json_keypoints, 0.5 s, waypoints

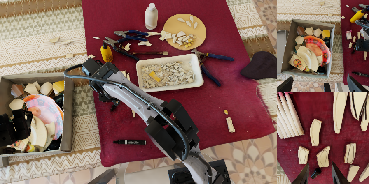R 370 47 29, 4 2 -100, -8 -100 -2, 38. L 273 281 315, 50 3 -87, 2 -100 -2, 92. Camera 153 -22 743, 30 -4 -95, -17 -98 -1
{"right": {"points": [365.1, 44.9, 148.9, 372.2, 76.1, 29.6, 367.7, 17.9, 28.4]}, "left": {"points": [213.9, 277.7, 418.8, 274.4, 225.1, 313.5, 272.5, 336.9, 316.0]}}

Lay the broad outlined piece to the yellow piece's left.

{"right": {"points": [367.1, 43.9, 127.6, 368.4, 71.7, 7.3, 364.7, 14.2, 7.8]}, "left": {"points": [213.8, 277.7, 419.0, 274.4, 225.1, 313.7, 272.5, 336.9, 316.2]}}
